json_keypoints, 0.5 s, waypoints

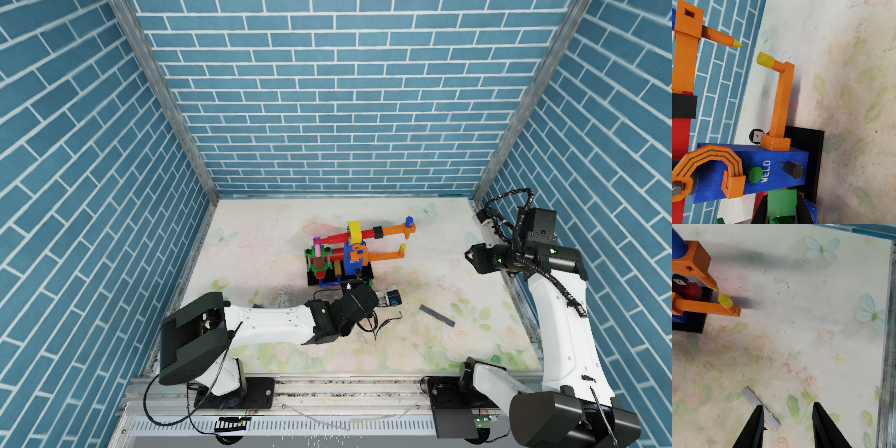R 275 -322 259, 60 14 -79, 23 -97 0, 30. L 244 -49 158, 78 -42 -46, -59 -25 -77, 15. Camera -123 35 861, 64 0 -77, 0 -100 -1
{"right": {"points": [203.2, -339.1, 353.6, 269.2, -297.8, 259.0, 280.7, -346.6, 259.0]}, "left": {"points": [150.5, 1.1, 213.8, 233.7, -53.7, 144.5, 254.5, -44.7, 171.6]}}

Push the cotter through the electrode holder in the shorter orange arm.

{"right": {"points": [203.2, -338.9, 353.8, 269.1, -297.6, 259.1, 280.7, -346.3, 259.2]}, "left": {"points": [139.6, -12.5, 220.7, 235.0, -81.7, 195.8, 241.2, -76.9, 214.2]}}
